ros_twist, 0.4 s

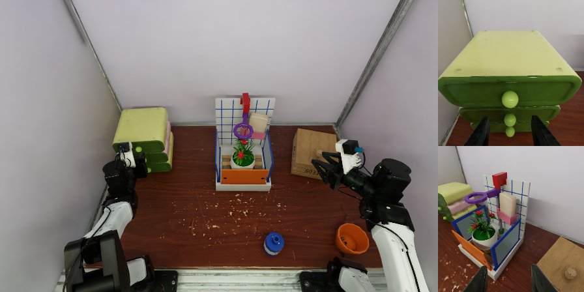R 300 -253 307, 80 56 -21, 58 -82 -1, 44. L 388 382 202, 96 8 -26, 9 -100 0, 45. Camera -117 54 883, 63 2 -78, 1 -100 -1

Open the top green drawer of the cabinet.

right_twist: {linear: {x: 0.001, y: 0.000, z: 0.000}, angular: {x: 0.00, y: -0.01, z: 0.00}}
right_gripper: {position: 0.044}
left_twist: {linear: {x: 0.032, y: 0.003, z: -0.006}, angular: {x: 0.00, y: 0.00, z: 0.00}}
left_gripper: {position: 0.045}
